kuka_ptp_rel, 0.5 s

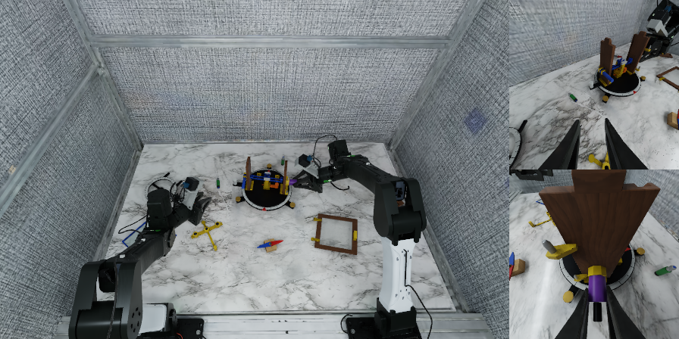R joints 8 128 96 -34 -55 -61, 465 -98 91, 12 84 -53, 99 -14 -1, 22. L joints 2 79 30 23 34 16, 367 221 139, 76 -54 -37, -58 -82 0, 34. Camera -119 60 885, 63 0 -78, -1 -100 0

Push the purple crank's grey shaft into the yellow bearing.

R: PTP_REL {A1 -1.20, A2 -1.49, A3 1.45, A4 -0.33, A5 0.47, A6 -0.11}
R: GRIP(47.7)
L: GRIP(34.1)
